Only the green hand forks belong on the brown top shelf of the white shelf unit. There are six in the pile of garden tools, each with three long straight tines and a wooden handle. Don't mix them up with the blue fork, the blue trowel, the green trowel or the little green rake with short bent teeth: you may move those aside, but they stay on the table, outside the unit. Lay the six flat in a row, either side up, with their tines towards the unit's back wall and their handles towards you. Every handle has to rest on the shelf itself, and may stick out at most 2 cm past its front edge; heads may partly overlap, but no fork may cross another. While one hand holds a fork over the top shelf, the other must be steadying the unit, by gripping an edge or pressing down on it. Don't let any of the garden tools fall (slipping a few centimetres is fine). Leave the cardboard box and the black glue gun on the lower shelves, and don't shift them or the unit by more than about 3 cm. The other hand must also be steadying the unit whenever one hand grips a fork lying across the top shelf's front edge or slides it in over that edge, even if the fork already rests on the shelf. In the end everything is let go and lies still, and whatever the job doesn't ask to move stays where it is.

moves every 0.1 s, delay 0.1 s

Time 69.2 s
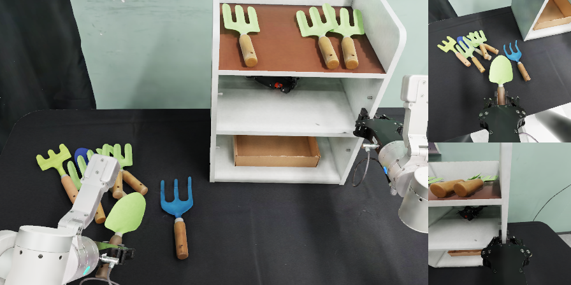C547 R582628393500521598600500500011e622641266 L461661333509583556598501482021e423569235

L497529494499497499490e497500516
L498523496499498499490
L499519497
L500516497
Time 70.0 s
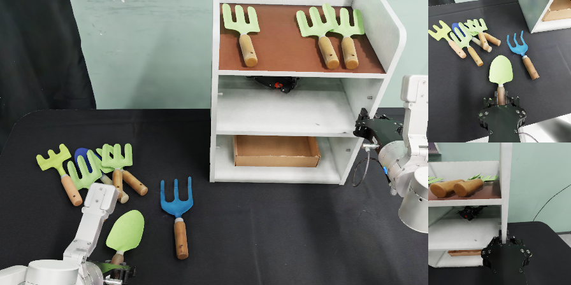C547 R582628393500521598600500500011e622641266 L460674332508582557599500487021e422570241

L500510498
L500509498
L500506498
L500504498
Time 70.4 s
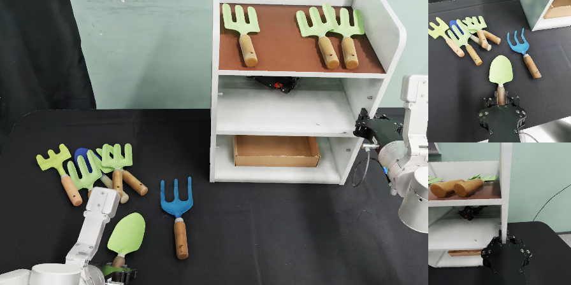C547 R582628393500521598600500500011e622641266 L460677332508582557599499487021e422571243

L500502498
L500502498
L500502498
L500502498
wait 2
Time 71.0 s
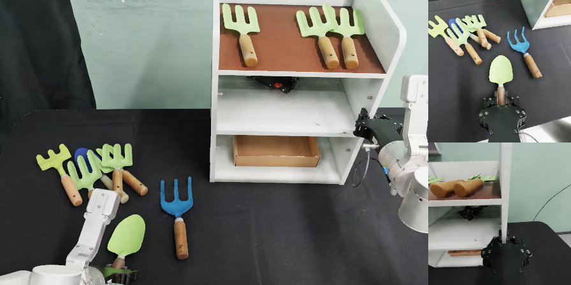C547 R582628393500521598600500500011e622641266 L460678331508582556599500487021e422571243

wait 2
L499500500500500500515
L499499500500500500515
L500499500500500500512
hold
L500479500
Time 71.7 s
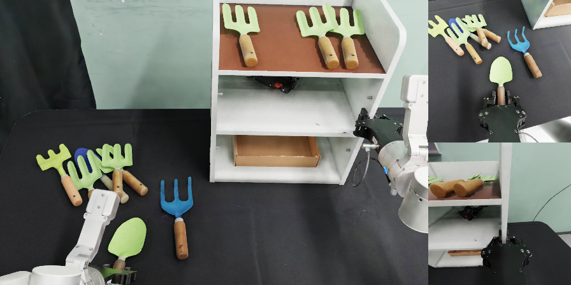C547 R582628393500521598600500500011e622641266 L460678331508582556599500487034e422571242

L500459500
L496466506505494498500
L493485508509489496500
L492492514506487495500
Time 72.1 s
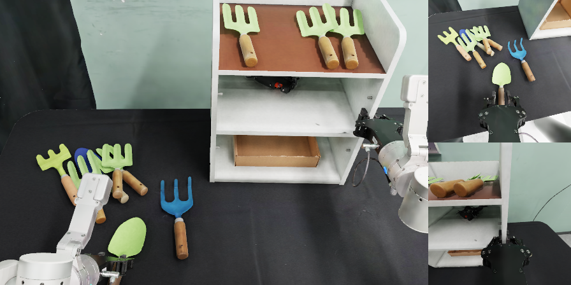C547 R582628393500521598600500500011e622641266 L459667332507581558599499490034e422568236

L492488522503487496500
L495487522504493498500
L498487524502496499500
L496486528498496500500
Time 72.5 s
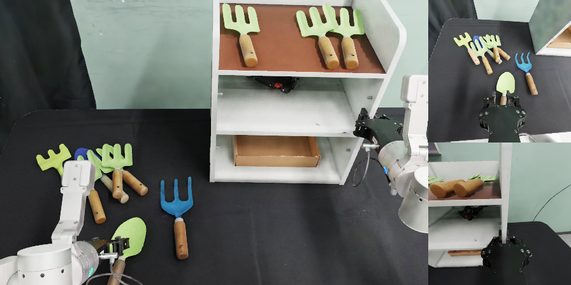C547 R582628393500521598600500500011e622641266 L456663339501577564600493506034e422570239

L497482534499497501500
L497484536499498501500
L497488536497498500500
L496488535498498501500
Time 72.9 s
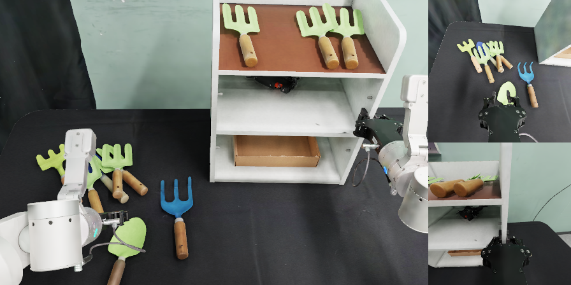C547 R582628393500521598600500500011e622641266 L455659351498580561599494512034e422572247

L496494536497498502500
L496500535495498501500
L497501534496498501500
L498500522
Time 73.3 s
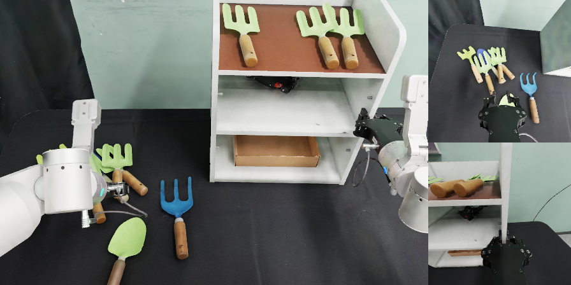C547 R582628393500521598600500500011e622641266 L453658364494583555599497515034e423575260

L500503516498499501500
L500507515497498501500
L501506516498498500500e506510518
L501505512498498500500e505509513
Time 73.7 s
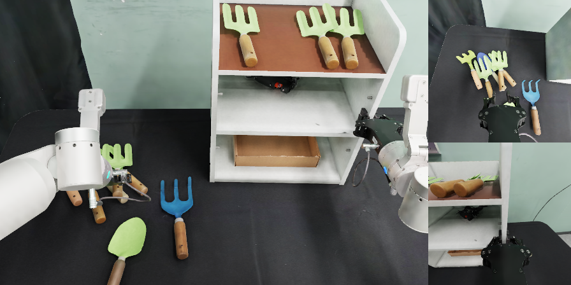C547 R582628393500521598600500500011e622641266 L453659371492585553598498518034e425577269

L500506508
L501505507498499500500
L501503507
L501502507498499501500
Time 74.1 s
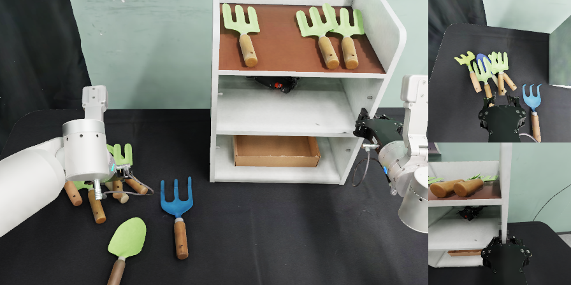C547 R582628393500521598600500501011e622641266 L453661374491586550598499520034e426579273

L500502507
L501502507
L501501504
hold
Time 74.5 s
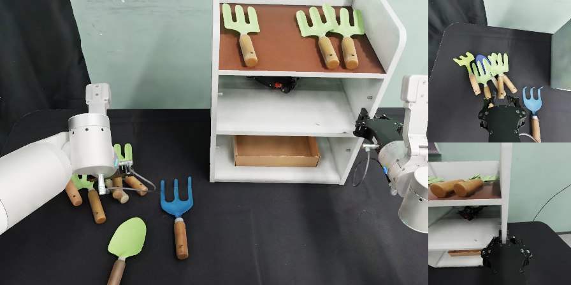C547 R582628393500521598600500501011e622641266 L453662377489587549598500521034e428580276

hold
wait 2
L499509505499500500500
L498516508
L498518508498500500500
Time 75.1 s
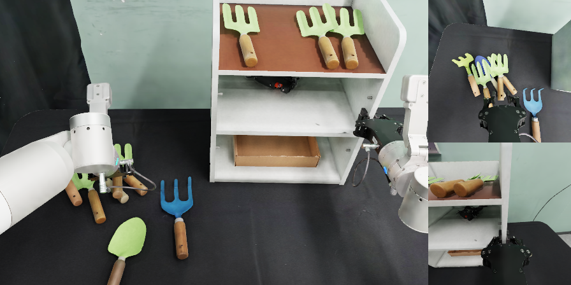C547 R582628393500521598600500501011e622641266 L453664378490587549598500521034e428581278

L499512504
L499509503
L499510502
L499511502
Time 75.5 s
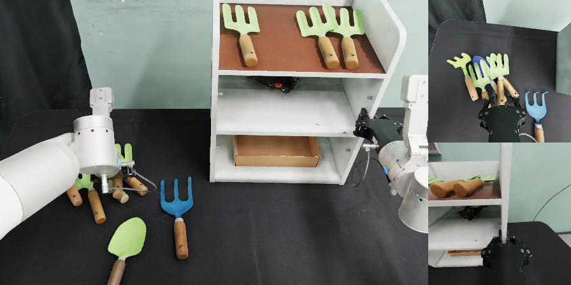C547 R582628393500521598600500501011e622641266 L452669381490587548598500521034e430582281

L499509501
L499508501
L499508502
L500509502
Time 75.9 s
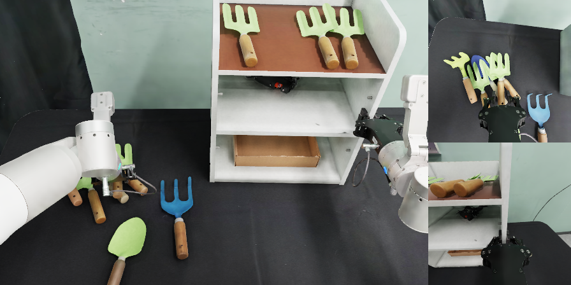C547 R582628393500521598600500501011e622641266 L452672382490587547598500521034e431583282

L500507501
L500504500
hold
hold
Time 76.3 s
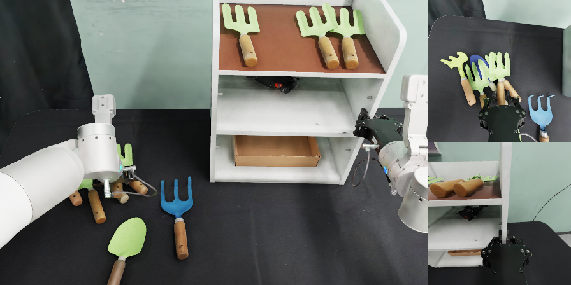C547 R582628393500521598600500501011e622641266 L452674382490587547598500521034e432584283

hold
L500500500500500499466
L500500500500500499466
L499500499500500500477
L499500499500500500479
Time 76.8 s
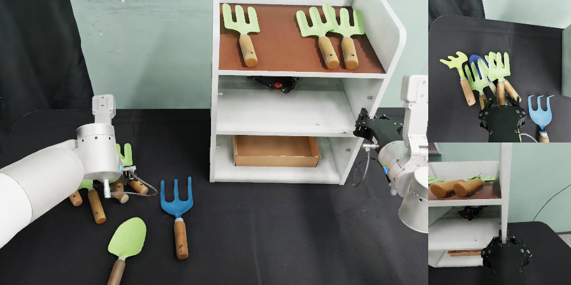C547 R582628393500521598600500501011e622641266 L452674382490587547598500520021e432584283

L499500500500500500479
L500500500500500500479
L500487500
L500474500
L500458503
L501451504
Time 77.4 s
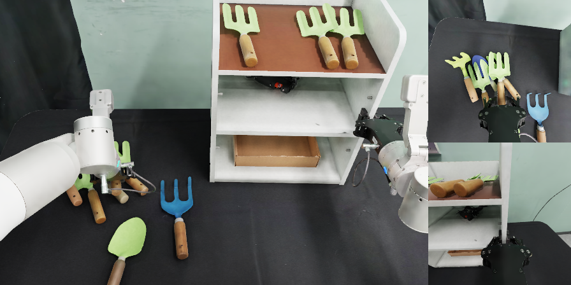C547 R582628393500521598600500501011e622641266 L452670381490588546598500521021e431583282

L501466504
L501486504
hold
hold
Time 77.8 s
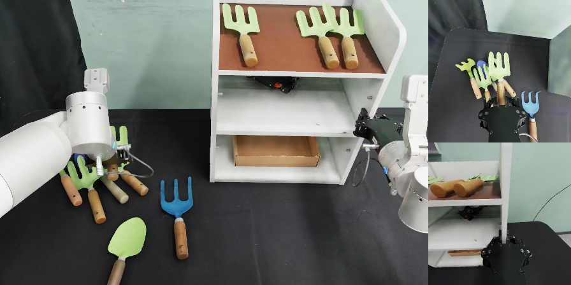C547 R582628393500521598600500501011e622641266 L452658382490588547598500521021e429579280

hold
L507477505503501500490
L515456509506501500490
L519442513509502500490
L520443510510503500490
L520444508510503500490
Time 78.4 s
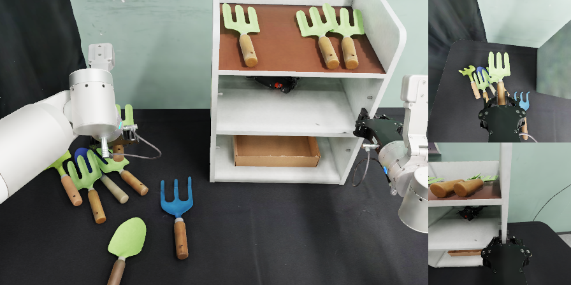C547 R582628393500521598600500501011e622641266 L457642384491584554598499519021e428576279

L520444507509502499490
L521443506509502499490
L522443505510503500490
L524445504510503500490e501498501
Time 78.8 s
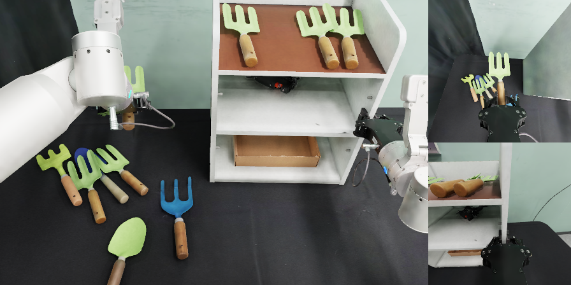C547 R582628393500521598600500501011e622641266 L465621386493577564599496515021e428573278

L525445503510503499490e502498504
L529447502509504499490
L529448501509504499490
L533448501510504499490
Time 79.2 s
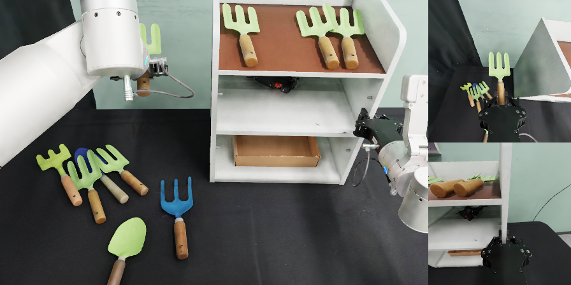C547 R582628393500521598600500501011e622641266 L473603387495569572599495511021e428571279

L534450501509503499490
L539453500508504499490
L541455501508504499490
L540466502507503499490
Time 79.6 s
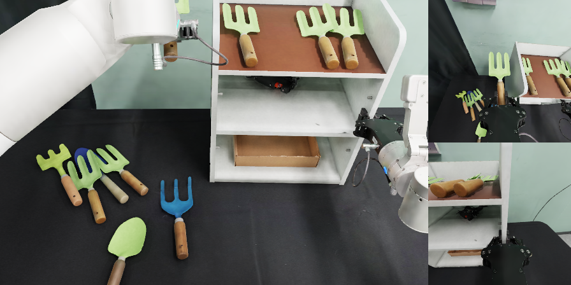C547 R582628393500521598600500501011e622641266 L487584387500561579600492506021e431567284

L538476503505503499490
L536482502504503499490
L522487502502502499490e508486509
L523496504e510486511
